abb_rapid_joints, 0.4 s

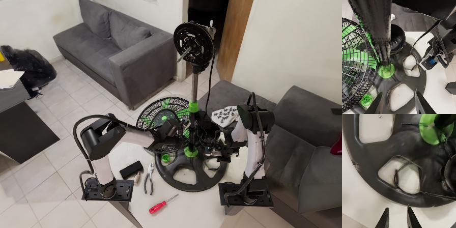R joints 6 127 36 7 -15 -81, 253 -240 170, 8 28 -96, 100 -4 7, 21. L joints -53 100 45 13 0 -10, 265 -35 371, 45 -59 -67, -71 -69 13, 40. Camera -247 -6 1200, 63 5 -78, 4 -100 -3
T_ROB_R: MoveAbsJ [5.6,127.0,35.7,7.0,-15.1,-81.3], vmax, fine, tool0;
T_ROB_R: g_MoveTo 21.4;
T_ROB_L: MoveAbsJ [-52.5,100.1,44.7,13.1,0.3,-9.7], vmax, fine, tool0;
T_ROB_L: g_MoveTo 39.8;

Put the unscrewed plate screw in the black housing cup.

T_ROB_R: MoveAbsJ [20.1,131.6,33.1,16.4,-10.6,-59.5], vmax, fine, tool0;
T_ROB_R: g_MoveTo 22.5;
T_ROB_L: MoveAbsJ [-50.5,91.3,40.9,18.0,2.4,-6.0], vmax, fine, tool0;
T_ROB_L: g_MoveTo 45.7;
